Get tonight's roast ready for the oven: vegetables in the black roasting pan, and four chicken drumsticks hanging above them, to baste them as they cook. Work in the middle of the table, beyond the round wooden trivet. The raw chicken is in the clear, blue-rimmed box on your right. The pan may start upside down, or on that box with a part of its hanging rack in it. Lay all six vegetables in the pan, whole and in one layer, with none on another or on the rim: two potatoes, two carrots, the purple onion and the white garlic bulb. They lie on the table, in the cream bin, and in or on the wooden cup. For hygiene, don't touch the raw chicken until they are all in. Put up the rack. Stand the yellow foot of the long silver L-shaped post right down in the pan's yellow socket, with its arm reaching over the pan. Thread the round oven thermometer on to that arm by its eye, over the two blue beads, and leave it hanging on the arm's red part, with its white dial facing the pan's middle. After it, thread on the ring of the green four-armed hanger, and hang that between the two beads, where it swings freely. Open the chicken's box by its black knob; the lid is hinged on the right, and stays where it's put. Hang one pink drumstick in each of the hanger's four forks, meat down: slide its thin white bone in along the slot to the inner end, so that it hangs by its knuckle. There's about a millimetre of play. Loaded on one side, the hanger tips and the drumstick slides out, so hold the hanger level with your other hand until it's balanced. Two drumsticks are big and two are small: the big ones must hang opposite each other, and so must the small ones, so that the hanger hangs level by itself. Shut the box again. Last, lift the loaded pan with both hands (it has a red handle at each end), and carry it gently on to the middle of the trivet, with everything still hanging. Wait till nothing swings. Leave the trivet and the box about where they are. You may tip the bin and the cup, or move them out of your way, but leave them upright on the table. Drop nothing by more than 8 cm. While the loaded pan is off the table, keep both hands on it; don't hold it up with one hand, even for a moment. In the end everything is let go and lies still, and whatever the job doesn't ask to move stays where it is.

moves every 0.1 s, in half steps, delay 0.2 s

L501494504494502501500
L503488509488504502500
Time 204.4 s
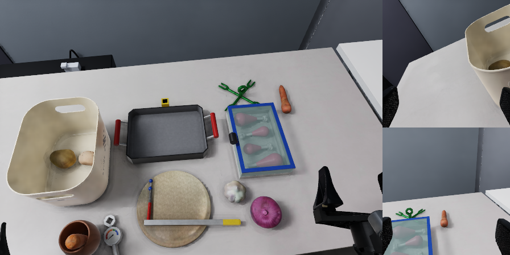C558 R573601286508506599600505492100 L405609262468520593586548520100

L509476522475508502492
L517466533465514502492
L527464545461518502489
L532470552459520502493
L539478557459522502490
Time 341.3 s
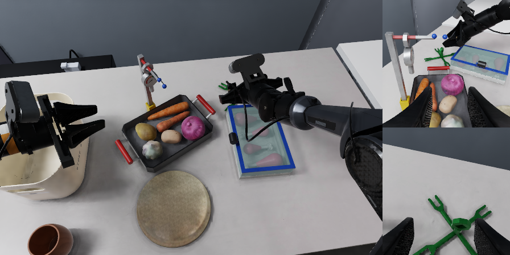C558 R538632365486562577596491525058 L452600317581528552554499416033

R538534500471514514500
R533530499471512516500
R529526497473510518500
R521520495480506513500
R515518496479504519500
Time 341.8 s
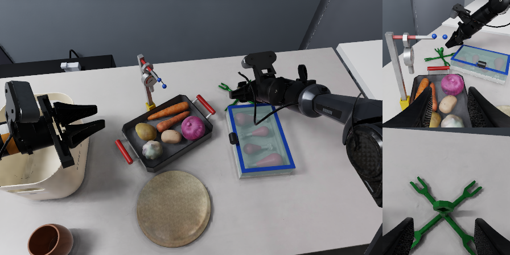C558 R545637366487573567598501518058 L452600317581528552554499416033

R512516498476504522500
R511514498478504523500
R507504497477502531500
R502498498476498537500
R498492498480496535500
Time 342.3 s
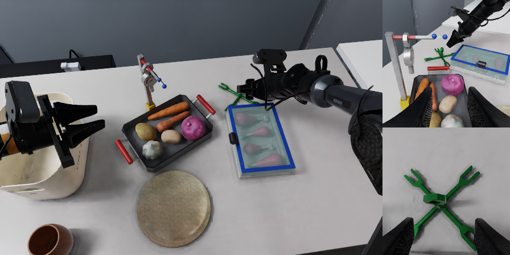C558 R548639366479580557598517512058 L452600317581528552554499416033

R496492497485496530500
R494496497491496517500
R494500497494496509500
R496502497
R499502496
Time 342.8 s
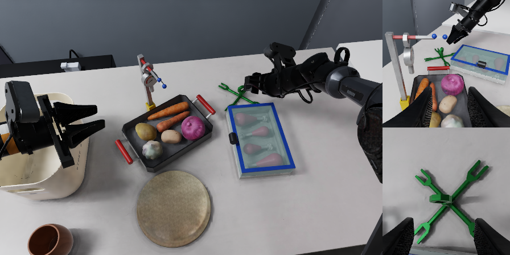C558 R549638367464580548593536511058 L452600317581528552554499416033

hold
hold
hold
hold
hold
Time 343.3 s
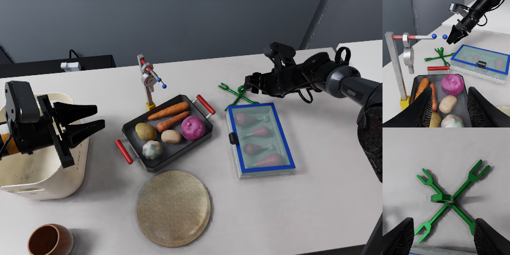C558 R549638367463580548593536511058 L452600317581528552554499416033

hold
hold
R495508507500500500496
R490516515
R482526525500500500489
R473530530500498500491
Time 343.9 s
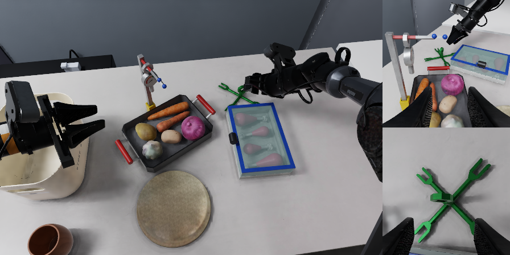C558 R549639367463580547592537511056 L452600317581528552554499416033

R473530530500500500495
R478520523
R485516520
R487512518
R491512519
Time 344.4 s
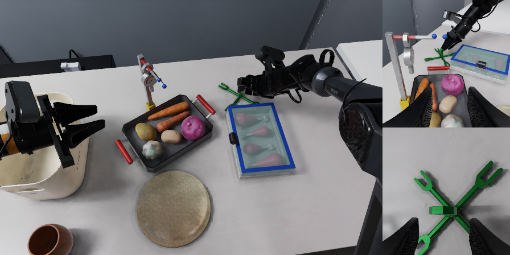C558 R545645371461580545592538512048 L452600317581528552554499416033

R491512517
R490510515
R492506511
R492506513
R492508513
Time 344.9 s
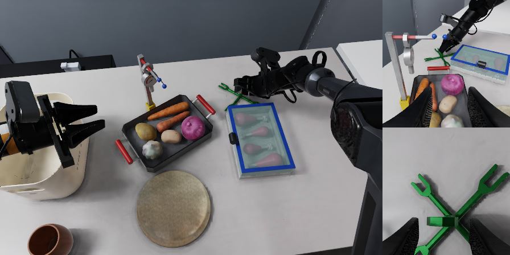C558 R543648374462580545592538511048 L452600317581528552554499416033

R492504511
R494502509
R495498507
R497496508504502501460
R497496506504502501460
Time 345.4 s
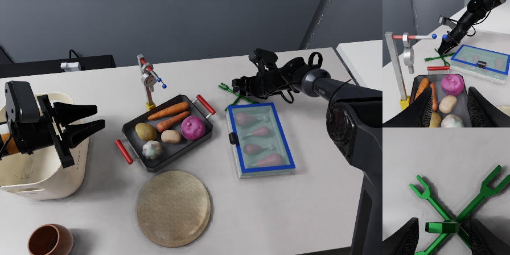C558 R542650375462580545592537512048 L452600317581528552554499416033

R497496506504502499465
R498498502502500498470
R498498500500500498470
R498500498500500500470
hold
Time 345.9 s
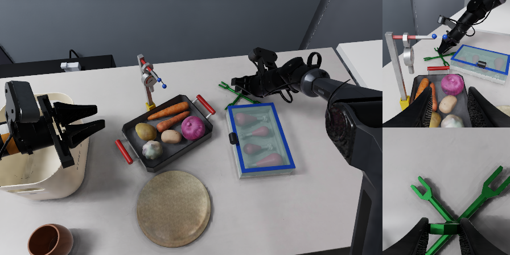C558 R542650376462580547592537511030 L452600317581528552554499416033

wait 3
R502486498 L511506506
R502472498 L522510514
R500442498 L542522527
R500416498 L558530540
R500420502 L551524539
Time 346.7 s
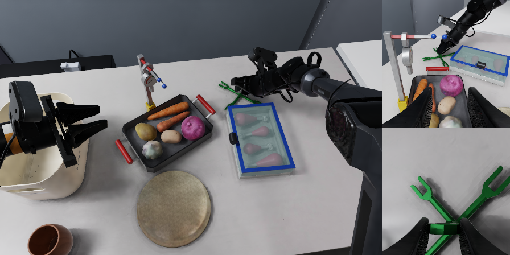C558 R542648375463580547592537511030 L455602318582527551554497416033

R484422487502494500490 L537514532
R470428473502488498490 L528508527
R465438468500486498490 L523504522
R452448456498482498490 L514500514
R446456445498480498490 L507498509
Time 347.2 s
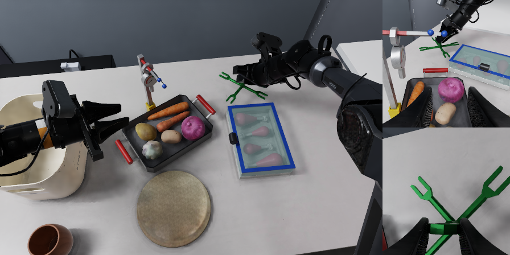C558 R539634373461580546592536515030 L463607323581528551554497416033

R441456438499478496490 L505496507
R459466455499484496490 L503496507
R458464457501482496490 L503496507
R455462452498482498490 L503496507
R448456443498480498490 L503496505
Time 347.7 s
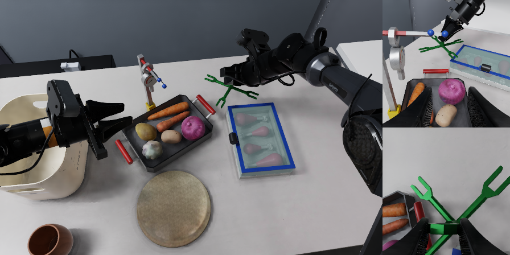C558 R529626364457581541590535527030 L464607323581528551554497416033

R461466455500484498490 L501498504
R457466455501484496490
R453464450499482496490
R448458443499478496490
R463466455498484498490
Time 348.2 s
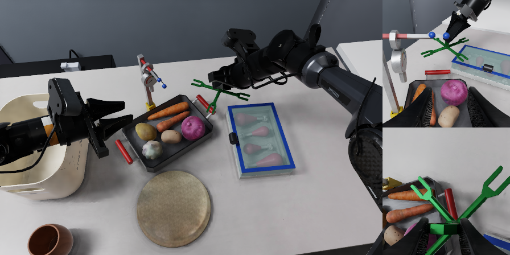C558 R520620355454581536587533538030 L464607324581528552554499416033

R461464455498484498490
R455462450499482496490
R448456443499480496490
R462462457500486498490
R458458459500488500490
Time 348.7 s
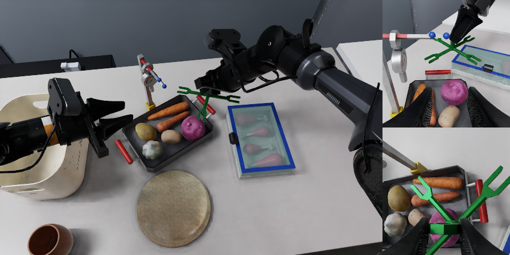C558 R511615346452582530583532547030 L464607324581528552554499416033

R452456456499490504490
R449454453499490504490
R457458463499492504490
R460464471499496506490
R463468478497500508490
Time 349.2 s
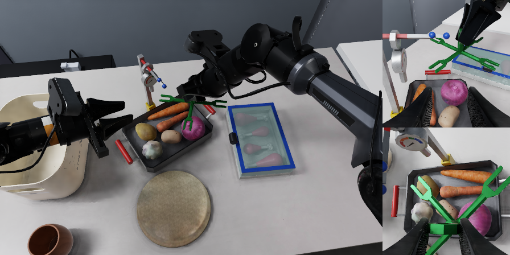C558 R501609337449582524578533554030 L464607324581528552554499416033

R466470484496502510490
R468470487496502510490
R472472487496502510490
R477476490496502510490
R480480499499502508490
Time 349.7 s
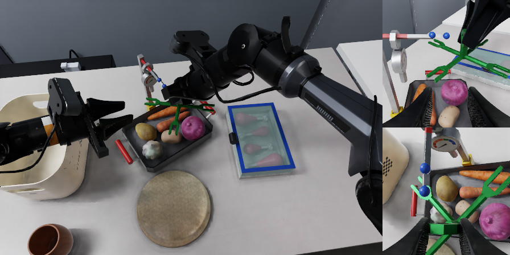C558 R494606332445581521576537553030 L464607324581528552554499416033

R483480507
R484482512
R483488516
R488494512
R491498507
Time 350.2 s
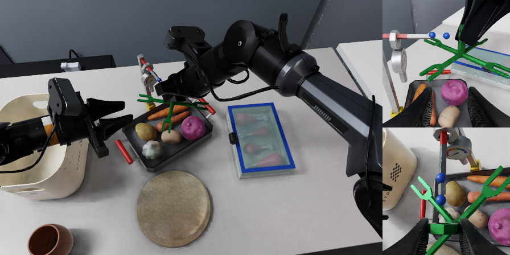C558 R491603333443579522575539553030 L464607324581528552554499416033

R495498503
R496498501
R498498502
R498496502
hold
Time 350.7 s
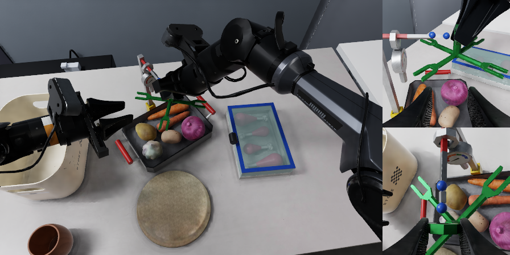C558 R490603334443579522575540553030 L464607324581528552554499416033

hold
hold
hold
hold
R498502502
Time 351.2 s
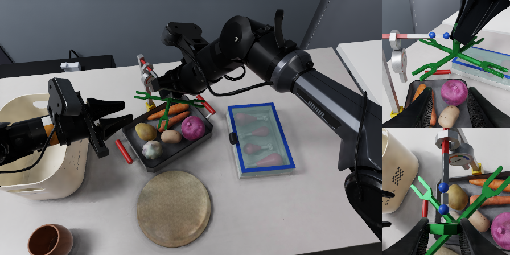C558 R490603334442579521575540553030 L464607324581528552554499416033

R495502503
R495502503
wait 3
R500500502
R498500502
R497500506
R495500505
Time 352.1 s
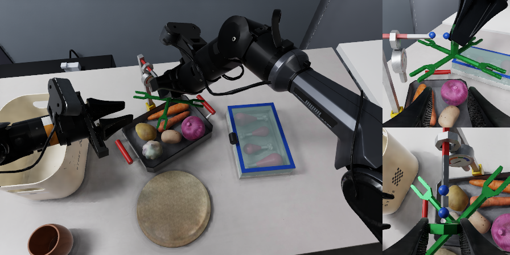C558 R489603334442579521575540552030 L464607324581528552554499416033

R495500507
R495500507
R495500507
R495500507
R495500505
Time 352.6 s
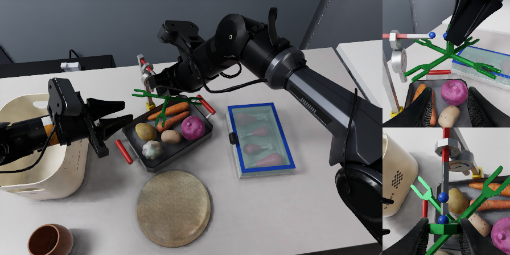C558 R488603336442579522575540553030 L464607324581528552554499416033

R495500505
R495500507
R495500507
R494500509
R494498509
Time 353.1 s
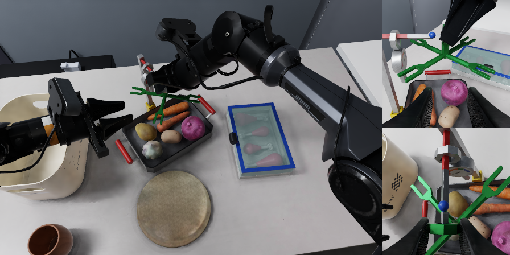C558 R487603338442579522575540553030 L464607324581528552554499416033

R495498507
R497498504
hold
hold
R500502500
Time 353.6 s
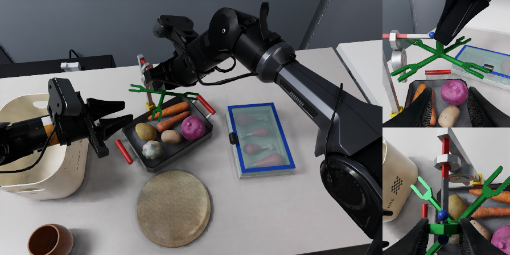C558 R486603339442579522575540552030 L464607324581528552554499416033

R500504500
R500508500
R498510500
R500512500
R500512500
R500510502
R500508502
R500506502
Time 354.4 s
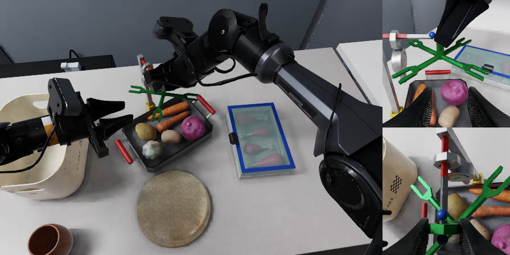C558 R486604339443579521575540552030 L464607324581528552554499416033

R500506502
R500506500
R500504500
hold
hold
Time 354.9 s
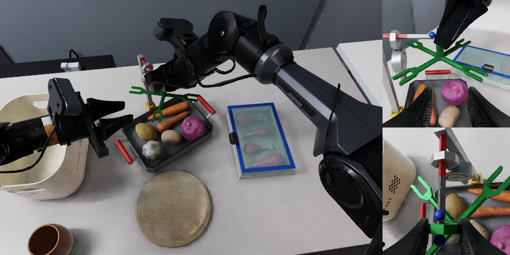C558 R486605339443579521575540553030 L464607324581528552554499416033

hold
R500498500500502500514 L496494512502496500500
R500498500500502500514 L492490523506492501500
R500498500500502500513 L482480548515480505500
L475472567521472507500
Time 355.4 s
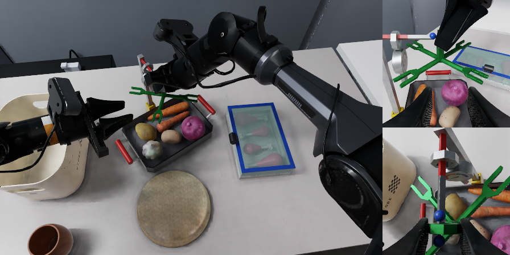C558 R486605339443579522575540553041 L464606325580527553555500416033

L479478557517476507500
R507492497 L476476559517474507500
R513484494 L472474562519470509500
R513484494 L475478553515474506500
R528472488 L469474556515472508500
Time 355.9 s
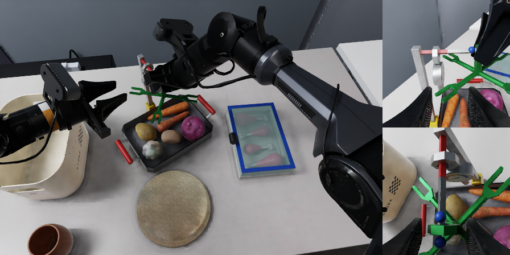C558 R486604339442579522575541552042 L459601337568523570569514428033

R543460485501500496500 L464472559515468510500
R541466486 L470478548511474508500
R552480476500508488500 L464478549509470509500
R564496466499516482500 L457476554508466511500
R553502472499514484500 L467482541507472509500
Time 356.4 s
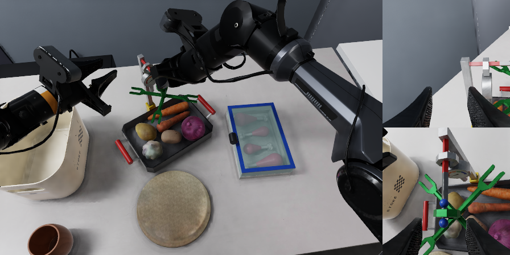C558 R490598337443579523576540552042 L452597347553520583579524444033

R555516474503516482500 L466486537502472511495
R557530473503520480500 L462488534498472510495
R557534473503522480500 L464490533496472510500
R558540477505522481500 L465494529494472509500
R560546479507522481500 L468498525491474509500
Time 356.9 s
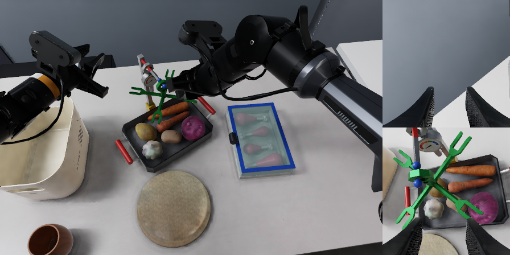C558 R502601330456585529586530542042 L444593355533521592587532462029

R562550480507522481500 L468502521488474510500
R564552478507524481500 L477508515482478509500
R566552478507524479500 L485516508476480508500
R564550480507524481500 L491520503475482506500
R564550480507522481500 L505524495471490503500
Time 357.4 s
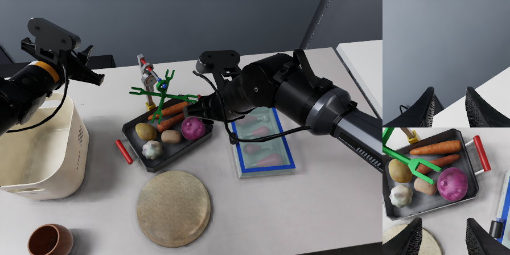C558 R515613324475589537595516526042 L438594359512531594590536476029

R564550478507522481500 L516526486467496503500
R560548479507522481500 L525526482467502501500
R551540484507518483500 L547528473464512498500
R545532487506516487500 L562530465462518496500
R527516494506510491500 L578526456462526494495
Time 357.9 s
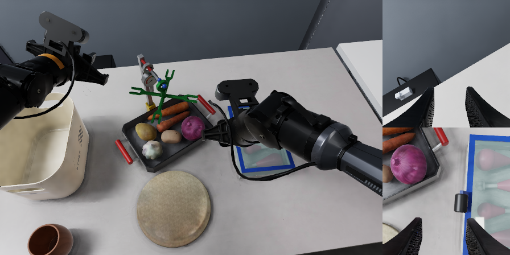C558 R527624318493591542599502511042 L440598357508551586591532473029

R514506498505504495500 L587520451465530492495
R506498503 L565510464477524494500
R504498503 L565502462481526493500
R504498501 L569500459481530493500
R504498501 L563498463485526494500
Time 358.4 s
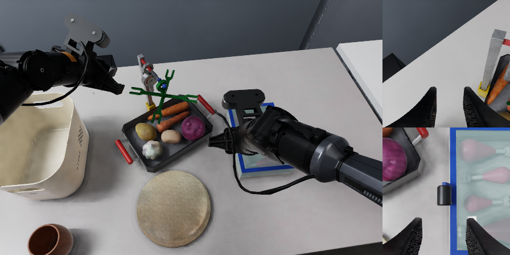C558 R530626317498590544600499507042 L452601351522567571586520454025

L567494458485530492500
L568490456487530492500
L561490461489528492500
L557486463491526492500
L548488467493524493500
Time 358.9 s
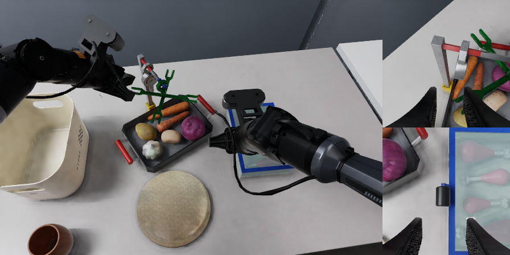C558 R531626317498589545600498508042 L464600344538572558577510437025

L541488470493522493500
L537490473495520493500
L532490477497516495500
L525492482498512498500
L521494483498510498500
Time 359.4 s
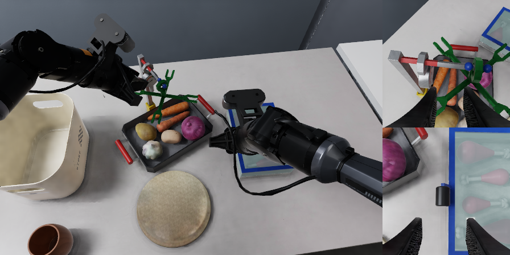C558 R531626317499589545600498508042 L472598339550572548567502426025

L519494485498510498500
L521494485498510498500
L521492483499510496500
L519494485498510498500
L514494488498508498500
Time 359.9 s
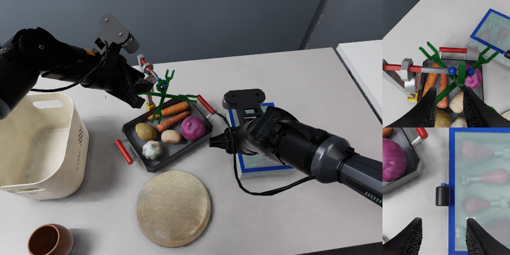C558 R531626317499589545600498508042 L475597337554572545563501423025

L509496491
L507498495
L507498495
L505498495
L505498497
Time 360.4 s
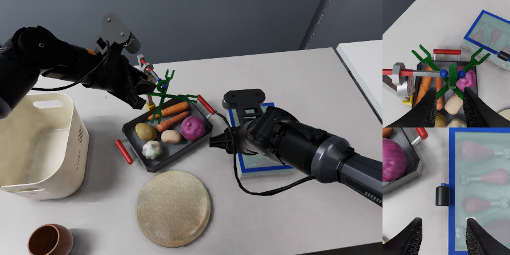C558 R531626317499589545600498508042 L477597336556571542561499421025

L503498496
hold
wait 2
L502504500500500500495
L504506501500500500495
L508514503
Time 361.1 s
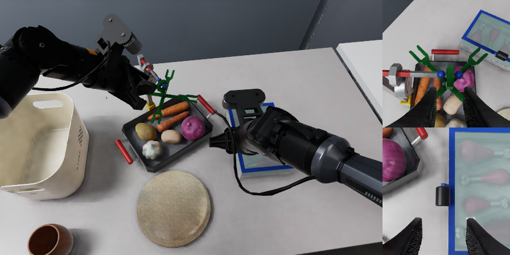C558 R531626317499589545600498508042 L477597336556571542560499420024

L509520508502500500500
L507520507
L506520511
L506520511
L504516511
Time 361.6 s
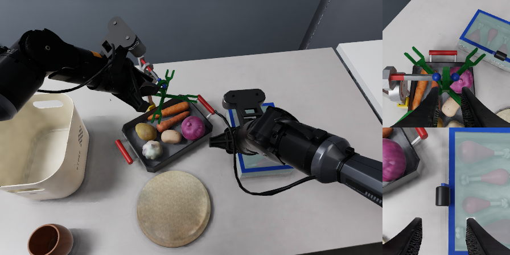C558 R531626317499589545600498508042 L479598335557571541559499419020

L506516511
L506516513
L506514513
L504512513
L502506511
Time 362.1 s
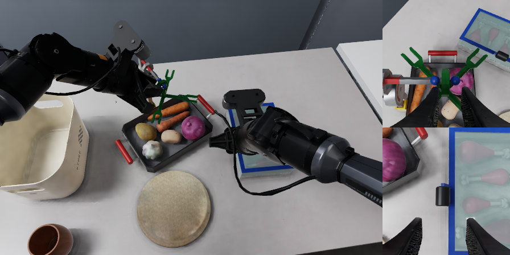C558 R531626317499589545600498508042 L481601336557572541559499419020

L500502510
L498500510
L498500510
L499500508504498499480
L499500508504498499480
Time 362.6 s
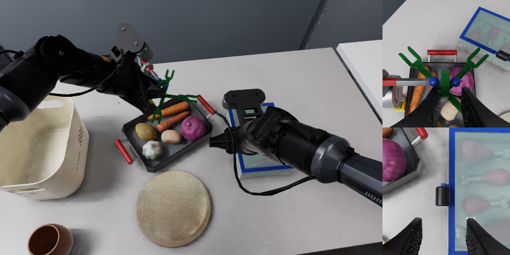C558 R531626317499589545600498508042 L481602337557572541559499419020

L499500504502498500493
L500502500500500500493
L500502500500500500493
L498502500
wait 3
R499510508500500500496
R498520514
R494540525500500500494
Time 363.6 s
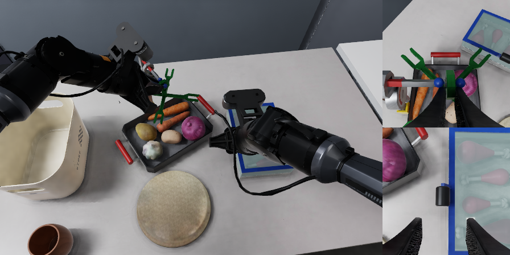C558 R531626317499589545600498508042 L481602338557570543560501420007

R493554531
R495556532
R498540524
R499534520
R499532518
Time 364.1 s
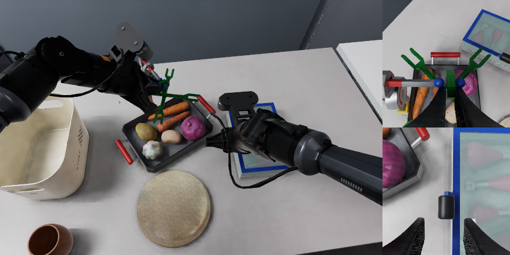C558 R529632321498589545600498508037 L481602338557570543559501420007

R499530518
R501526516
R501524516
R500520514498500500500
R500520514
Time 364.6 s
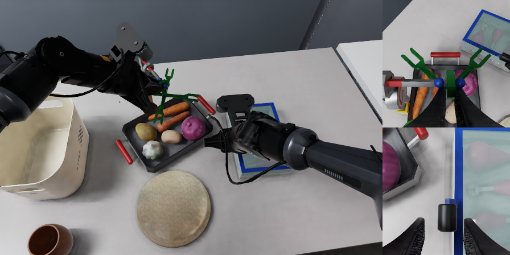C558 R529637324498589545600498508037 L481602338557570543559500420007

R499520516
R497516516
R497508516
R498504514
R498502512502500502494
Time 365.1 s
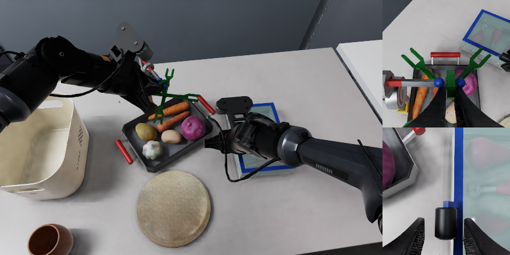C558 R529641324499590543600497509037 L481602338557570543559500420007

R498502512502500502494
R498502510502500502488
R499502508500500500488
R497502506500500500488
R499500504500500500488
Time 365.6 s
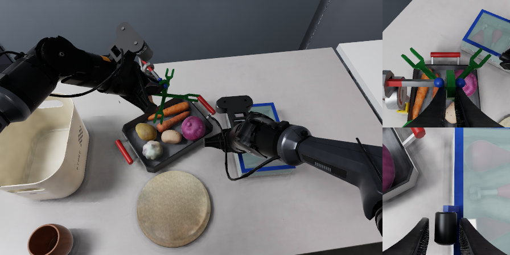C558 R529641325498590544600498508026 L481602338557570543559500420007

R498500502500500500488
R496500499500498500489
R496500499502498500494
R496500499502498500494
R496500501500500500494
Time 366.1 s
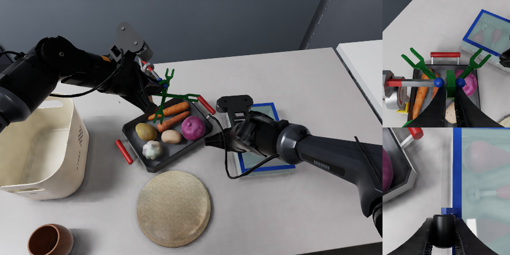C558 R530641326499590544600498508020 L481602338557570542559500420007

R498500500500498500504
R498498500
hold
R504486501
R510472502
R528442502
R546414505
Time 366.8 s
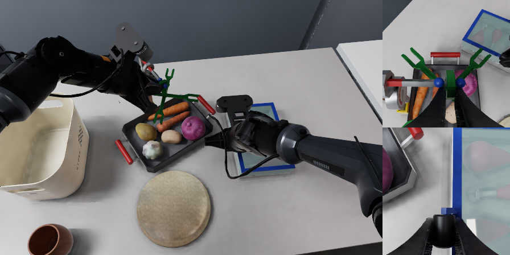C558 R530641326499590544600498508020 L481602338557570542560500420007

R568400507
R582400507
R594410509
R602420508
R604438507
